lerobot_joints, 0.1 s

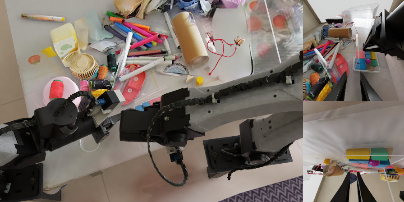R joints 80 81 38 -44 35 -105, 132 -120 54, 58 -6 -81, -4 99 -10, 16. L joints -70 85 13 47 -6 6, 136 -11 76, 40 -81 -42, -91 -38 -14, 30. Camera -107 -52 700, 37 -5 -93, -14 -99 0
{"right_j1.pos": 80.1, "right_j2.pos": 81.1, "right_j3.pos": 38.2, "right_j4.pos": -44.2, "right_j5.pos": 35.5, "right_j6.pos": -104.9, "right_grip.pos": 17, "left_j1.pos": -69.7, "left_j2.pos": 84.7, "left_j3.pos": 13.2, "left_j4.pos": 46.6, "left_j5.pos": -5.6, "left_j6.pos": 6.5, "left_grip.pos": 32}

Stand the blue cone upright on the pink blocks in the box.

{"right_j1.pos": 80.1, "right_j2.pos": 81.5, "right_j3.pos": 39.2, "right_j4.pos": -43.9, "right_j5.pos": 35.1, "right_j6.pos": -104.8, "right_grip.pos": 15, "left_j1.pos": -69.7, "left_j2.pos": 84.7, "left_j3.pos": 13.2, "left_j4.pos": 46.6, "left_j5.pos": -5.6, "left_j6.pos": 6.5, "left_grip.pos": 32}
